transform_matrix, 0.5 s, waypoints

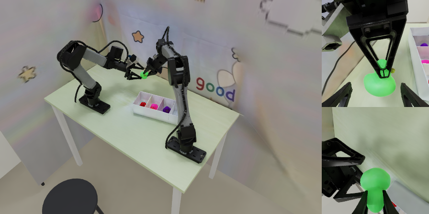R 270 115 146, -29 58 -76, 33 -69 -65, 23. L 268 152 138, 43 -83 -35, -90 -40 -16, 76. Camera -690 -594 1057, 60 38 -71, 53 -85 0
right matrix: 0.901 0.326 -0.288 0.270 0.435 -0.689 0.580 0.115 -0.010 -0.648 -0.762 0.146; gripper: 0.023
left matrix: 0.007 -0.902 0.433 0.268 -0.381 -0.402 -0.833 0.152 0.925 -0.159 -0.346 0.138; gripper: 0.076

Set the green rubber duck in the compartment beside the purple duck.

right matrix: 0.922 0.325 -0.211 0.257 0.387 -0.787 0.479 0.042 -0.010 -0.524 -0.852 0.149; gripper: 0.019
left matrix: 0.113 -0.884 0.453 0.246 -0.402 -0.458 -0.793 0.184 0.909 -0.092 -0.407 0.150
